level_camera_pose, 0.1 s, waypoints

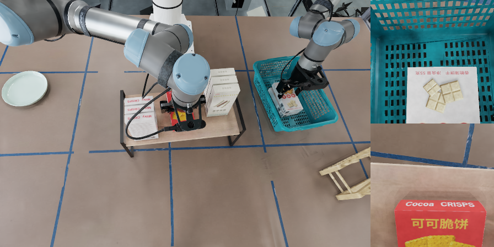R 18 626 339, -4 97 25, -98 0 -19, 76. L 499 741 486, 3 99 -17, -98 0 -18, 76. Camera 798, 5 91 42, 100 -5 0
R505656335496597525402500481076 L625685371503599483402500482076

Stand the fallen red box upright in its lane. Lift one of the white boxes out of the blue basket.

R505648334495597526402500482076 L625672371503599484402500482076
